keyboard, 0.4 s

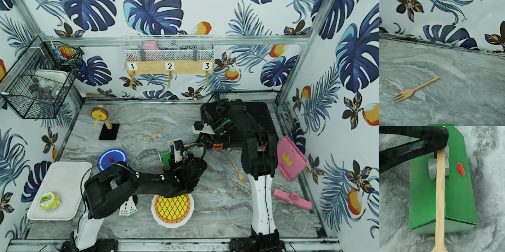R 44 786 534, -73 65 -21, -27 2 96, 20. L -59 765 496, -31 13 94, 95 -1 32, 31. Camera 898, 0 78 63, 100 0 0

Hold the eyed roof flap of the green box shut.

R> a8 s2 x11 L> x6
